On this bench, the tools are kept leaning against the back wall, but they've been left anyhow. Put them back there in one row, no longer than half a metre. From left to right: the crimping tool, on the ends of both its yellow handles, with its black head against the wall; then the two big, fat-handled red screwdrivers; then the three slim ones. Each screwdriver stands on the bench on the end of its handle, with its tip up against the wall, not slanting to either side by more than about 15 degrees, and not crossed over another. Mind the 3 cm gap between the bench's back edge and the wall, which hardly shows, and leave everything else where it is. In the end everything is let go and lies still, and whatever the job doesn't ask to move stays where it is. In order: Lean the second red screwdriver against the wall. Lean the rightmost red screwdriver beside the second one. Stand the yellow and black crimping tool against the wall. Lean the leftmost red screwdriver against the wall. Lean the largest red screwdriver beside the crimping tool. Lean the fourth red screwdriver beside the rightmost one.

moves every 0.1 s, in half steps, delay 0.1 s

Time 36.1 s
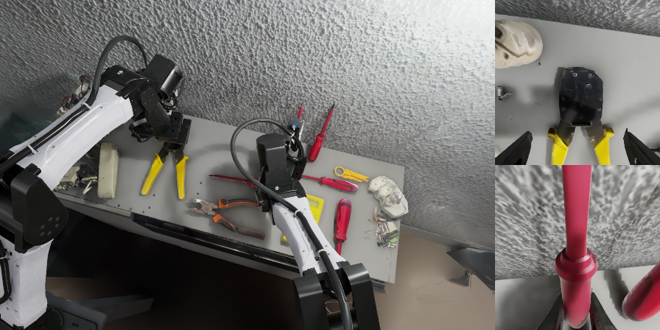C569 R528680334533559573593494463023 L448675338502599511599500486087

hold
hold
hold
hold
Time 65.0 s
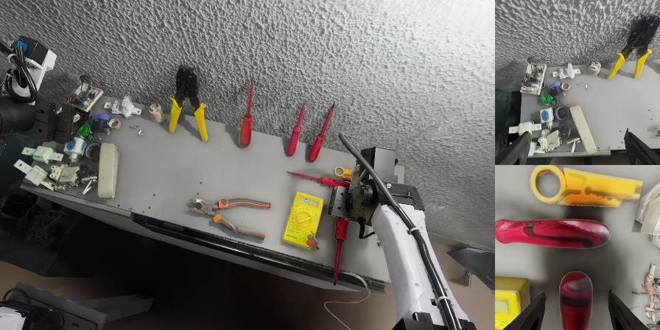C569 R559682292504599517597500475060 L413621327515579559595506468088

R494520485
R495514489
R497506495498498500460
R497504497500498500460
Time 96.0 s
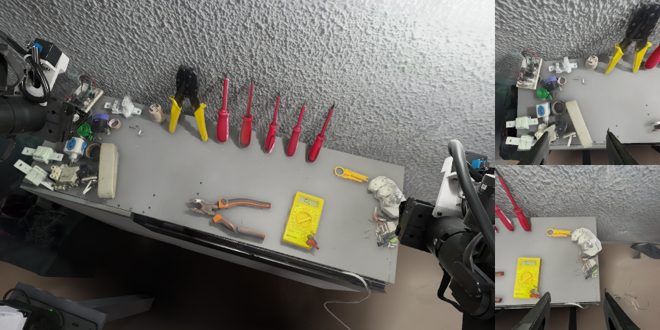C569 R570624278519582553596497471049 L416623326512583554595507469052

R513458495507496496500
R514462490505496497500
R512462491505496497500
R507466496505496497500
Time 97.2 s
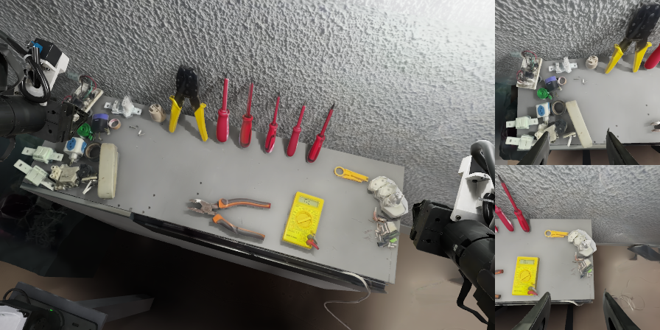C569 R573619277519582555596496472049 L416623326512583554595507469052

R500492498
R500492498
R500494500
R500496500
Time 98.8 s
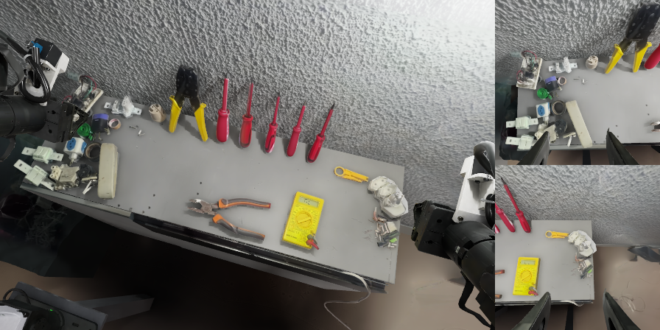C569 R573618277519581556596496472049 L416623326512583554595507469052

done
